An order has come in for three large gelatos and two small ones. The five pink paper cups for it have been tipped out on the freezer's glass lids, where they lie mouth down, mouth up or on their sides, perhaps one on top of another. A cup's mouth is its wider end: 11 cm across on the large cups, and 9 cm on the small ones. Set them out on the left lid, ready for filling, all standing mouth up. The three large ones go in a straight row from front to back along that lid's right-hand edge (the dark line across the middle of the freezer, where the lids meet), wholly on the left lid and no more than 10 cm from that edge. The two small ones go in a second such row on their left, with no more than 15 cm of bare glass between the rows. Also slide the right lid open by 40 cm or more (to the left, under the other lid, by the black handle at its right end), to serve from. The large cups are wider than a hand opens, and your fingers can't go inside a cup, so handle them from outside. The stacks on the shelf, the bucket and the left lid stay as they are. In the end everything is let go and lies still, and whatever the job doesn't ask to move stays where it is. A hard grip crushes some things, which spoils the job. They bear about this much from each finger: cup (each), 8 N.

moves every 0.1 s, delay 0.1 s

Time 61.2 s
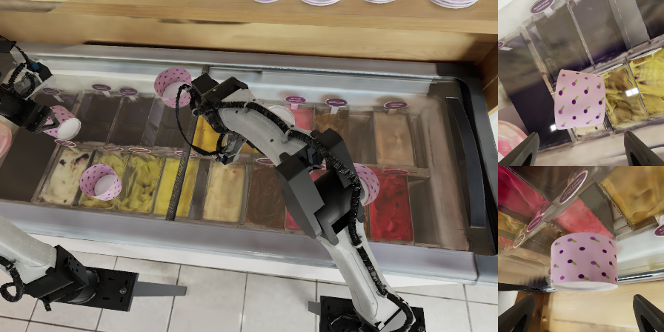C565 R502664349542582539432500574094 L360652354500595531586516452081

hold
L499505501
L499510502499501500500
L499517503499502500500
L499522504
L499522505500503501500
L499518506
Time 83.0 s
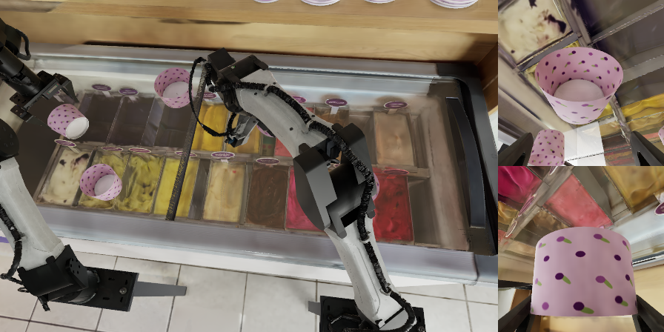C565 R507655357537583541436491576088 L369655358513599491554501584093

R460487501514511526500
R457490501513511527500
R457494501512511528500
R457494502512511528500
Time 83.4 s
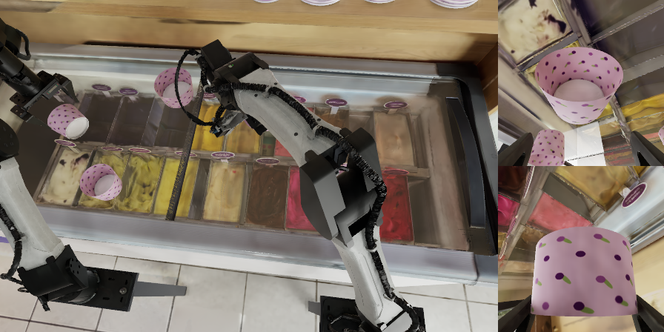C565 R499650357524584548448469580088 L369655358513599491554501584093

R457493503512511529500
R456490504512510530500
R455490504511510532500
R454489505511510532500
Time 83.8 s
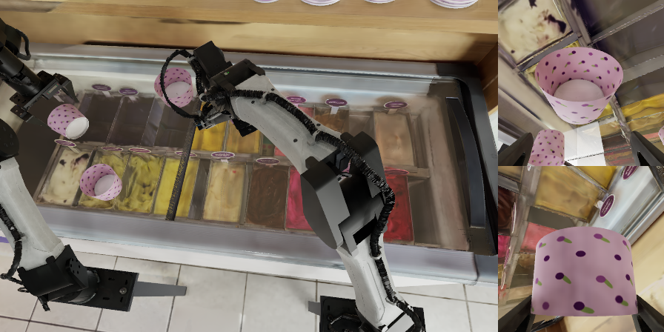C565 R491648357511584554465453581088 L369655358513599491554501584093

R453490505510509533500
R452490505510509534500
R451490505509508534500
R450488505509508535500
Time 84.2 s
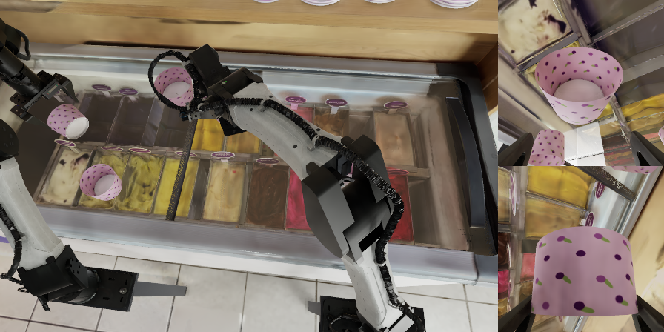C565 R482648357497581559486441580088 L369655358513599491554501584093

R450487506508507536500
R450487504507507536500
R449486505507506537500
R449486504507505537500
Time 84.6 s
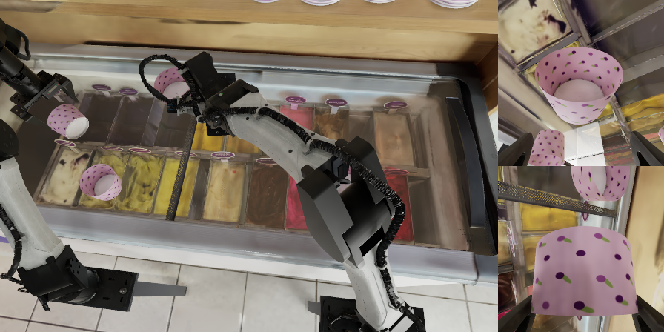C565 R473648358482575563508437577088 L369655358513599491554501584093

R448486504506504538500
R448485504505504538500
R448485504505503539500
R448490503504502538500
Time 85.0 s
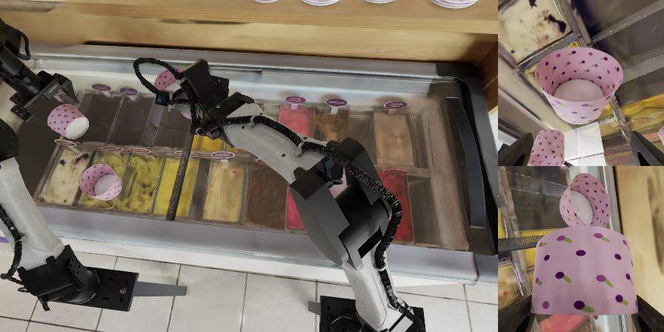C565 R463647359466566567531440574088 L369655358513599491554501584093

R449498501502500537500
R448502501501500537500
R448510500499498536500
R449519499497497535500
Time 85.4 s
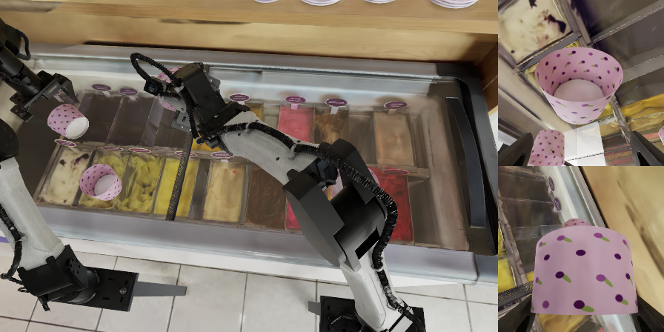C565 R452643361450551570550450571088 L369655358513599491554501584093

R450523497496496534500
R450520496496495535500
R450518495497494535500
R450514494497493536500
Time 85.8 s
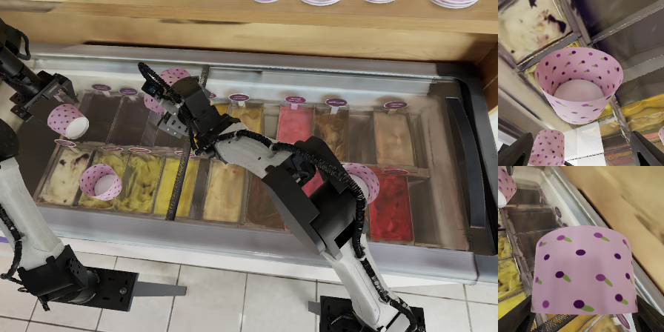C565 R442651362438541568560469574088 L369655358513599491554501584093

R450510495497492536500
R449504496498491536500
R455505494499491533500
R463510491500492529500
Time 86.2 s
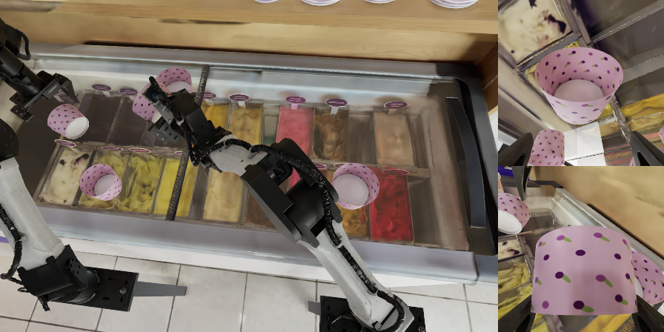C565 R432658363428527564563489577088 L369655358513599491554501584093

R476518487500493522500
R485522485500494516500
R495518481499495508500
R503516478497495503500
